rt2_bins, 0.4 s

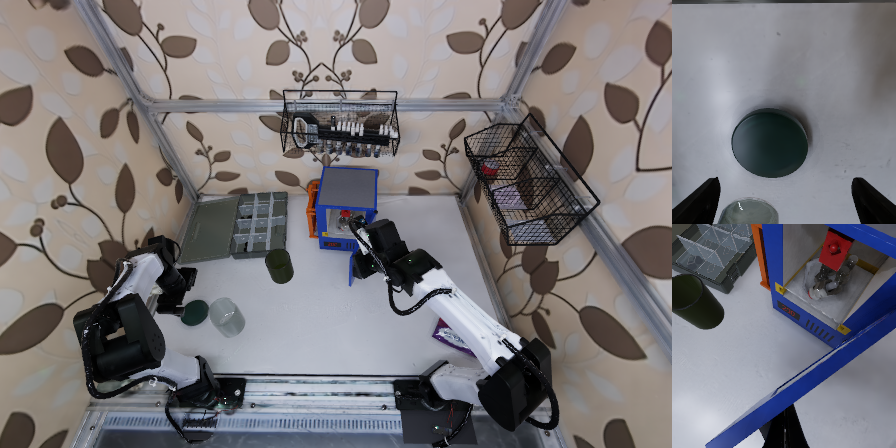R 307 -114 216, 60 36 -72, 52 -86 0, 0. L 238 416 77, 1 9 -100, 100 1 1, 93. Camera -127 -61 895, 63 2 -78, 1 -100 -2

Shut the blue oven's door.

0 159 164 129 128 127 88 255 126 130 127 126 129 132 1
